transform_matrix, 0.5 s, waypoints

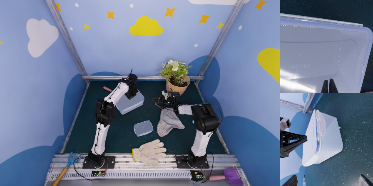R 426 -86 95, 41 84 -35, 12 -43 -90, 80. L 474 95 108, 30 -14 -94, 55 -78 29, 0. Camera -124 52 876, 64 -1 -77, 0 -100 1
right matrix: 0.903 0.118 0.414 0.426 -0.330 -0.426 0.842 -0.086 0.275 -0.897 -0.346 0.095; gripper: 0.080
left matrix: 0.777 0.554 0.300 0.474 0.611 -0.779 -0.142 0.095 0.155 0.294 -0.943 0.108; gripper: 0.000

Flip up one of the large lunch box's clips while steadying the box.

right matrix: 0.933 0.064 0.353 0.491 -0.334 -0.207 0.920 -0.041 0.132 -0.976 -0.172 0.100; gripper: 0.075
left matrix: 0.761 0.541 0.358 0.478 0.621 -0.767 -0.160 0.094 0.188 0.344 -0.920 0.135
